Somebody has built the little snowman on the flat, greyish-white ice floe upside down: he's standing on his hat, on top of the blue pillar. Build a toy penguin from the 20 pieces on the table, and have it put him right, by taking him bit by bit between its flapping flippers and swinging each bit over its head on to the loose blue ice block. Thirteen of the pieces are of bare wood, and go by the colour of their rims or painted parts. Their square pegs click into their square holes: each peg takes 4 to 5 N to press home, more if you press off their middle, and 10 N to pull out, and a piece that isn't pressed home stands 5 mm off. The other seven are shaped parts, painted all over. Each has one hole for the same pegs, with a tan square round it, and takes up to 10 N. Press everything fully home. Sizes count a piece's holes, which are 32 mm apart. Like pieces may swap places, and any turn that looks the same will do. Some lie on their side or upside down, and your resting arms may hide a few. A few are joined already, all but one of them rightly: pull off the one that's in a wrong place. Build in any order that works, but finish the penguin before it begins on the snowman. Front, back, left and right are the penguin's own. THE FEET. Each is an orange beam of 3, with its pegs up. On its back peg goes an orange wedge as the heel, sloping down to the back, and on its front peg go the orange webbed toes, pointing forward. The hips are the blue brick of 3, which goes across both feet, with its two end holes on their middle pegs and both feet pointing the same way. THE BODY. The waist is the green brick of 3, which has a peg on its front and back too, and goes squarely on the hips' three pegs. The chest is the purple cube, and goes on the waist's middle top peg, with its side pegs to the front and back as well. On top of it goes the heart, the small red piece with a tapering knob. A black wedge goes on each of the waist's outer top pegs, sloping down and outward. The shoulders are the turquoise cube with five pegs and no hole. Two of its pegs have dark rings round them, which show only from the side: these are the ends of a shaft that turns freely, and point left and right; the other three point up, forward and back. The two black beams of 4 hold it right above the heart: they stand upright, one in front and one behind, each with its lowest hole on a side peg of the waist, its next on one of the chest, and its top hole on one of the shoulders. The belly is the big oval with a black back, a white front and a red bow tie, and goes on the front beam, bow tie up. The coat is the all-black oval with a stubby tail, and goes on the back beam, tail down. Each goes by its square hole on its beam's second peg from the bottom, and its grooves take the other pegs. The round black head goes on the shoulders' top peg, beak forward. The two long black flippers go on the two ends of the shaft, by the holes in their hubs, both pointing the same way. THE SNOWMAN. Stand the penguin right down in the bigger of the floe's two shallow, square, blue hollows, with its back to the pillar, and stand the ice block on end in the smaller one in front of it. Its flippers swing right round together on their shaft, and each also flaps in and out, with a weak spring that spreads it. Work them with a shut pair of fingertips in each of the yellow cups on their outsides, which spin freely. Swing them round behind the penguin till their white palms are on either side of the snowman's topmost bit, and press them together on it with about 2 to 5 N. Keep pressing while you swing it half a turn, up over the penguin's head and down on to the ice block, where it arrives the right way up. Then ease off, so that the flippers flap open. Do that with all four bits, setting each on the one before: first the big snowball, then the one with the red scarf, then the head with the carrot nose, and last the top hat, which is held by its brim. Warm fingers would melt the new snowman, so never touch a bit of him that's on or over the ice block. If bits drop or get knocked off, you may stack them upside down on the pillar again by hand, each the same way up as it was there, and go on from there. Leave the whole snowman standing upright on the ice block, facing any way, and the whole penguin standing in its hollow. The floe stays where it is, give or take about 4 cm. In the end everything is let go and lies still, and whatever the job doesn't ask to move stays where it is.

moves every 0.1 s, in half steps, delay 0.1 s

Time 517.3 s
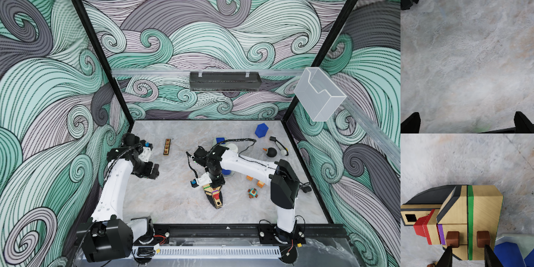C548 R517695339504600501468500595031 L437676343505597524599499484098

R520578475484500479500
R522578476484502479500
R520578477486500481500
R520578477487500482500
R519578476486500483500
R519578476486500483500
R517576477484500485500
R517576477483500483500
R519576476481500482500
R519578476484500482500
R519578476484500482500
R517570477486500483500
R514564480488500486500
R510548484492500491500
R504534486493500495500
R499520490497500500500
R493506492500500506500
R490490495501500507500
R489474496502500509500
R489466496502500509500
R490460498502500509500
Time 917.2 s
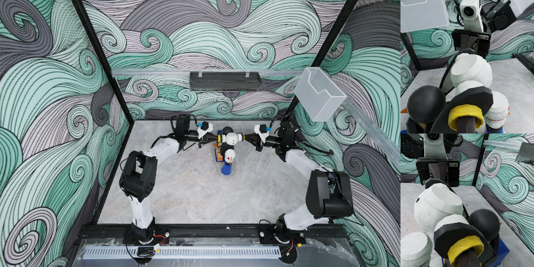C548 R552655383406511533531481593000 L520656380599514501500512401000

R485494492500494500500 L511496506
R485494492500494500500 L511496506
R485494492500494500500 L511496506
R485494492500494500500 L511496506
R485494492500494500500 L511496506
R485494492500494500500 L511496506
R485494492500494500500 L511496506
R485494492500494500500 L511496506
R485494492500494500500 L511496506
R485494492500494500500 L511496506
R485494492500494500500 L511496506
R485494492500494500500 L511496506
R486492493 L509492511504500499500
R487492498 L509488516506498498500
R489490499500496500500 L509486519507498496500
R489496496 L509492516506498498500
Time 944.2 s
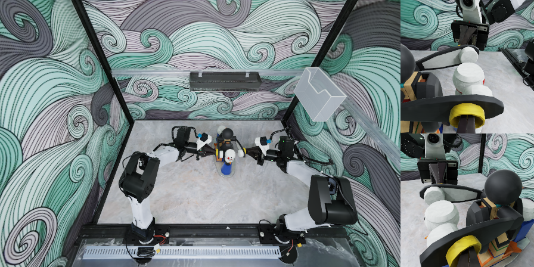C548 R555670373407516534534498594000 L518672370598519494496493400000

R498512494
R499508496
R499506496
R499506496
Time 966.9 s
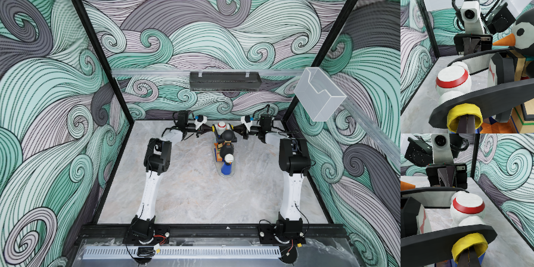C548 R547679419403511524523491597000 L516680417599510505504511401000

R553498515499512498500 L469500519497492503500
R553496518500512497500 L466500522496492501500
R538496517502510499500 L470498518497494500500
R532494515503510497500 L472496516
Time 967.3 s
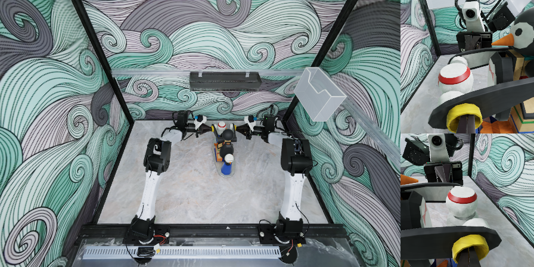C548 R553680420404511526526493596000 L515681418599511506505510401000

R529492515503510497500 L473494515498496501500
R532492515505510496500 L473494515
R529492515505510496500 L475494517
R518492511505506496500 L479494513
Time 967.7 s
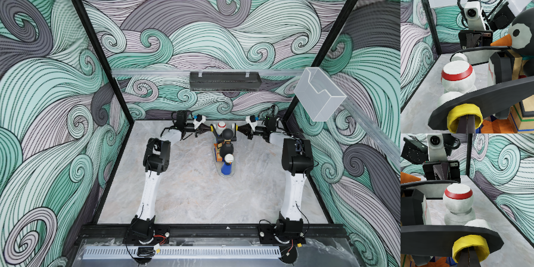C548 R554680421405512528527494596000 L514681419599512507506509401000

R509490511506506498500 L484494512
R505490509506504498500 L488492508
R509490511506506498500 L487492509
R509490511506506498500 L487492509
R509490511506506498500 L482492510
R509490511506506498500 L482492510
R509490511506506498500 L482492510
R509490511506506498500 L482492510
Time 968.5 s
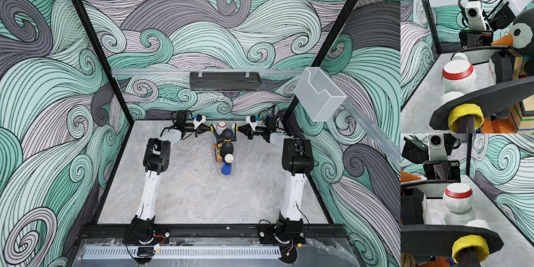C548 R555680421405512528527494596000 L514681419599512507506508400000

R509492511506506498500 L482492510
R508492509503504497500 L488492508
R508494509 L488492508
R508494509 L487492509
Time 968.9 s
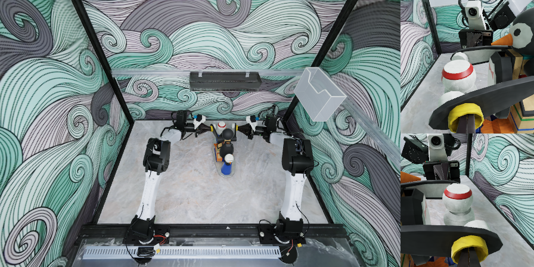C548 R555680421405511528527493596000 L514681419599512507506508400000

R508494509 L487492509
R508494509 L488492508
R508494509 L487492509
R508494509503504497500 L487492509
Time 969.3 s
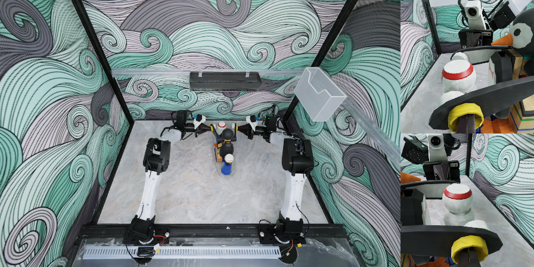C548 R555679421405511528527493596000 L514681419599512507506508400000

R505496506 L487492509
R504496505 L487492509
R504496505 L488492508
R504496505 L487492509
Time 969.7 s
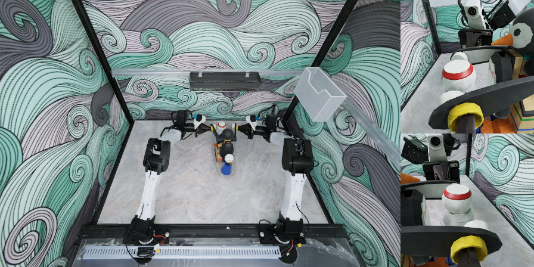C548 R555679421405512528527493596000 L514681419599512507506508400000

R502496506 L488492508
R502496506 L488492508
R504496505 L488492508
R504496505 L488492508
R504496505 L488492508
R502496506 L490492506
R502496506 L495492504
R502496506 L498494501
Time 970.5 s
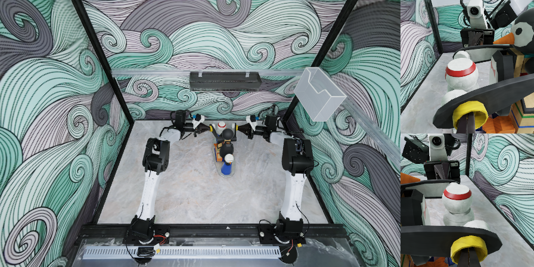C548 R555679421405512528527493596000 L513681420599512508507508401000

R504496505 L500494500
R504496505 L500494500
R503496503 L500492500
R503496503 L500494500
R503496503 L500494500
R503496503 L500492500
R503496503 L500492500
R503496503 L500494500
R501496502 L500494500
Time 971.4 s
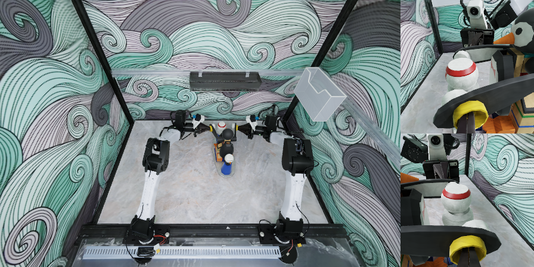C548 R555679421405512528528493596000 L512681420599512508507508401000

R501496502 L500492500
R501496502 L500494500
R496494501 L500494500
R490492498503500500500 L500494500
R490492498 L500494500
R494492500 L500492500
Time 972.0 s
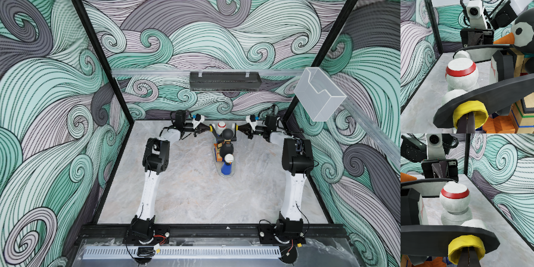C548 R555679422405512529528492596000 L512681420599512508507508401000

R495492497 L500494500
R500494497 L500494500
R507496499 L500494500
R504496499 L500494500
R503496497 L500494500
R500496497 L500494500
R500496497 L500494500
R500496497 L500494500
R500496497 L500494500
R500496497 L500494500
R500496497 L500494500
R500496497 L500494500
R500496497 L500494500
R500496497 L500494500
R500496497 L500494500
R500496497 L500494500
L500496500
L500496500
R492496497 L500496500
R488496495 L500496500
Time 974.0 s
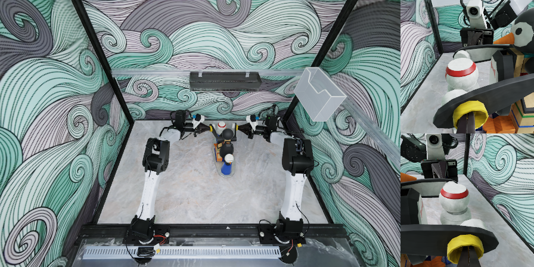C548 R555679422405512529528491595000 L512681420599512508507508401000

R485496495501498502500 L500496500
R490496495 L500496500
R490498495
R496502495
R502504499497502500500
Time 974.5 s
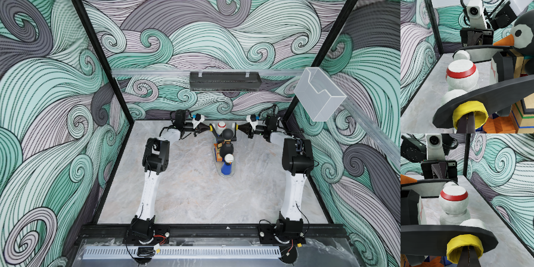C548 R555678422405511529528490595000 L512681420599512508507509401000

R504504499
R503504497
R499504496
R497504497
R497504497
R497504497
R497504497
R497504497
R497504497
R500504497
R502504499
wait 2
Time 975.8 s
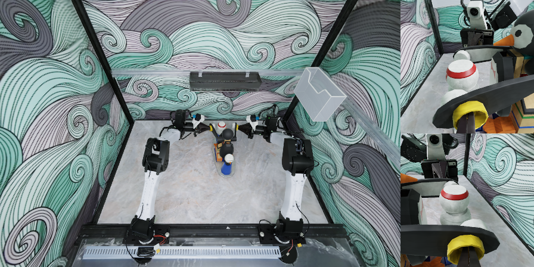C548 R555679422405511529528490595000 L512681420599512508507509401000

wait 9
R490490498502500499500 L497488497503502497500
R479478494502498499500 L493478492506502498500
R483468496506498498500 L493468492507502496500
R485462497510498499500 L493462495510502496500
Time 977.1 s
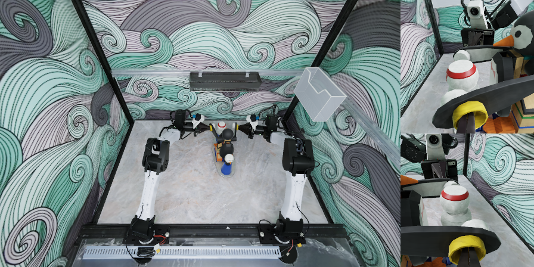C548 R555678422405512530529492595000 L512680420599512508507509401000

R487456498513498500500 L496454495512504495500
R489454496514496501500 L499450493512504495500
R488448492516496500500 L500444487515506495500
R488442486516494500500 L500438484515506495500
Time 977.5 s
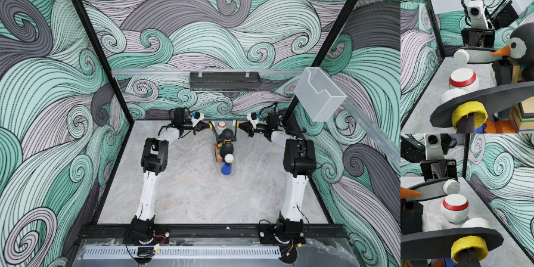C548 R555673421406512531530489595000 L512675419599511509507512401000

R489440481516494500500 L500436479513506494500
R489446478514494501500 L502442475512506495500
R489454472511494501500 L501448470510506496500
R489462469511494501500 L502454469506506498500
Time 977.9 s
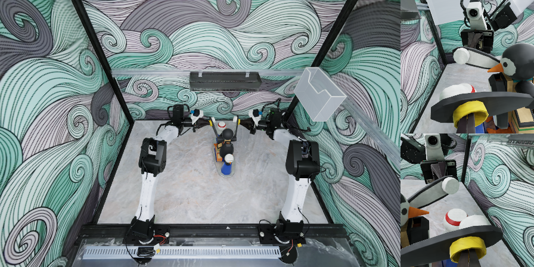C548 R555664419406510531529483594000 L511667417599508508507518402000

R491464465511494501500 L504456465506506498500
R493464464508494501500 L506458461503508497500
R493466464508494501500 L507462457503508497500
R495466464508496501500 L509466455502506499500
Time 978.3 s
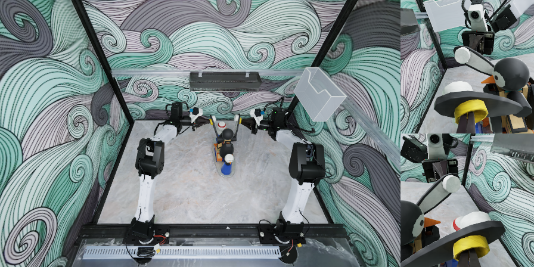C548 R554658414406509532529480594000 L510660414599507508506521402000

R496474461507498499500 L510470454502506499500
R499478462 L512474453502506499500
R501482465506502498500 L513478454
R502486469505506496500 L513482454500502500500
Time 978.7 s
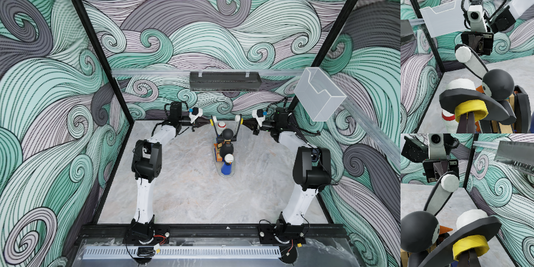C548 R554653408406509532529479593000 L511655407600507506505521402000

R502492469502508496500 L513486457498500501500
R504494470503510495500 L514490458
R505496469502510496500 L514492461497498503500
R505500469502508496500 L513496463
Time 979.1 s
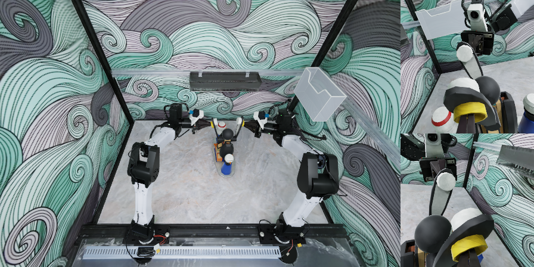C548 R555651401407510535533478592000 L512653401599508506505521402000

R505502466503506497500 L511498461496496501500
R505504464503504497500 L512502458496498501500
R506506461502504499500 L510504457494500502500
R504508462 L513504457
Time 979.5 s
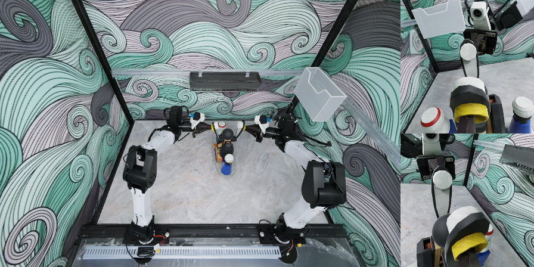C548 R555651394408511538535479591000 L512652394599510507505519402000

R507512462500500500500 L512508455494502502500
R507514462500500500500 L510512454493504501500
R505518464497500500500 L510516454491506502500
R503522461497498500500 L512522453490508501500
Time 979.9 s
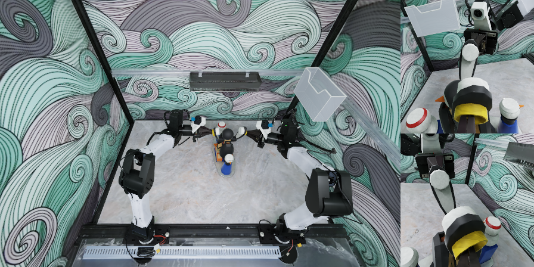C548 R556653387409512539537481591000 L513653387599511506504516401000

R504526462496498501500 L512526453490508501500
R505530464494496502500 L512530453489508502500
R505534466491496502500 L512532455489508502500
R502536469491496502500 L512534458487510500500
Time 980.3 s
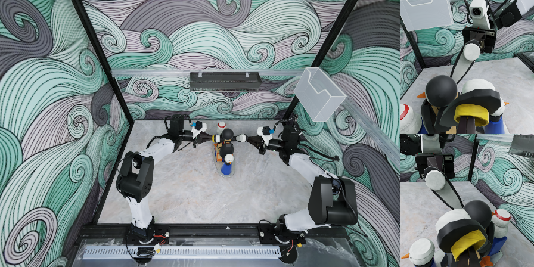C548 R557657380409514540538485591000 L514657380599513503502511401000

R499540469490494504500 L511542461486510502500
R498544470490494504500 L511546464483510502500
R499546474487494503500 L510548465483510502500
R500550479485494505500 L509550468483510502500
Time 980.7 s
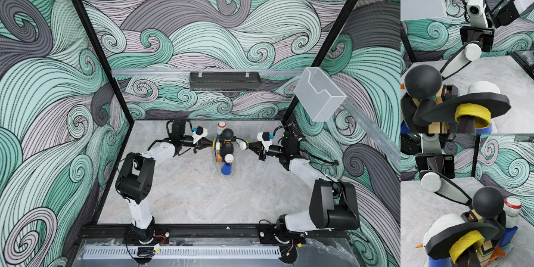C548 R557663375409516539538492592000 L514664375599515500499504400000

R497552481485492505500 L512552471481510503500
R493556482483492504500 L516556473481510503500
R487558485481490506500 L519562476481510506500
R487560488480490504500 L520568480481508506500
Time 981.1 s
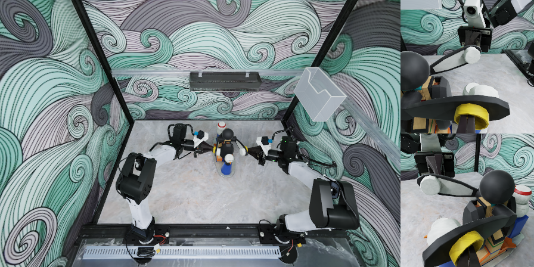C548 R557670373409518537538500593000 L515669372598517497497498400000

R488546492485492505500 L517558486483506504500
R488540495487490503500 L515554490485504505500
R485536495488490505500 L515548493488504505500
R485532497490490504500 L515546495490504504500
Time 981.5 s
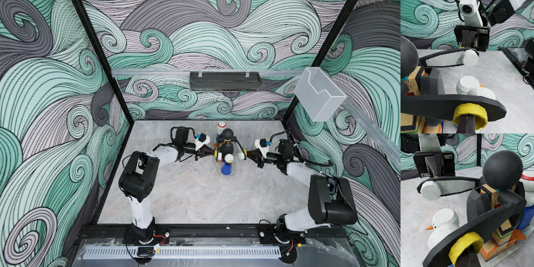C548 R557675372409520535537506593000 L517674370598519494496493400000

R485530497490492504500 L513544497490502504500
R486528499493492504500 L511544498490502504500
R486530499493492504500 L511542498490502504500
R489530499490492504500 L511544498490502504500
